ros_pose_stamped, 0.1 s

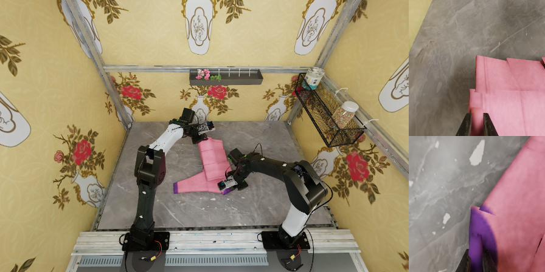R 231 -90 28, -16 30 -94, 89 45 0, 12. L 487 40 138, 26 -64 -72, -96 -21 -16, 12. Camera -122 50 877, 64 0 -77, -1 -100 0
right_pose: {position: {x: 0.2313, y: -0.0898, z: 0.0282}, orientation: {x: -0.516, y: -0.839, z: -0.088, w: 0.147}}
right_gripper: {position: 0.0116}
left_pose: {position: {x: 0.4874, y: 0.0396, z: 0.1384}, orientation: {x: 0.704, y: -0.603, z: 0.332, w: 0.173}}
left_gripper: {position: 0.0119}

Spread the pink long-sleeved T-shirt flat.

right_pose: {position: {x: 0.2196, y: -0.0893, z: 0.0276}, orientation: {x: -0.514, y: -0.840, z: -0.085, w: 0.151}}
right_gripper: {position: 0.0000}
left_pose: {position: {x: 0.5248, y: 0.0466, z: 0.1258}, orientation: {x: 0.688, y: -0.612, z: 0.362, w: 0.142}}
left_gripper: {position: 0.0000}
